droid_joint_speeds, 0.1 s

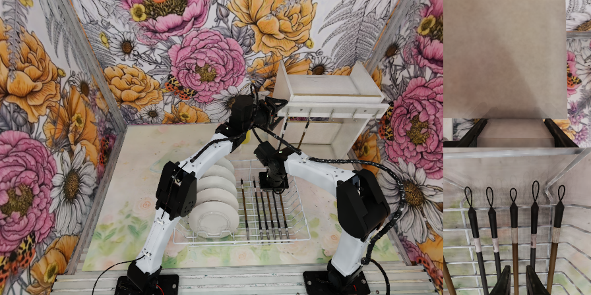R joints 31 105 77 -55 5 32, 318 -131 74, 15 -1 -99, -2 -100 1, 17. L joints -38 134 125 8 27 -91, 492 -166 333, 43 -90 -1, 1 -1 100, 59. Camera -137 63 868, 65 -1 -76, -2 -100 -1

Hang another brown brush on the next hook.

[0.02, 0.00, -0.04, 0.04, 0.00, 0.02, 0.81, 0.00, 0.00, 0.00, 0.00, 0.00, 0.00, 0.50]
